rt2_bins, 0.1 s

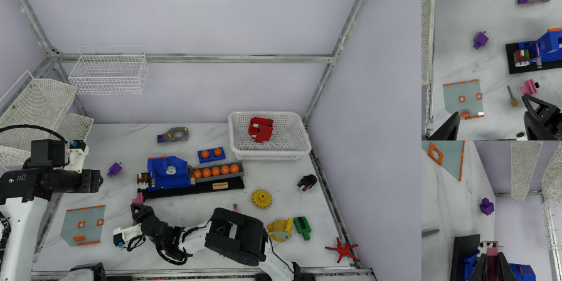R 236 218 101, 70 69 -19, 20 7 98, 13. L 249 323 267, 51 -1 -86, -1 -100 0, 71. Camera -120 -41 891, 65 -2 -76, -2 -100 1

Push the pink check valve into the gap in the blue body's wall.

0 133 127 129 129 125 127 255 128 128 128 128 128 128 61
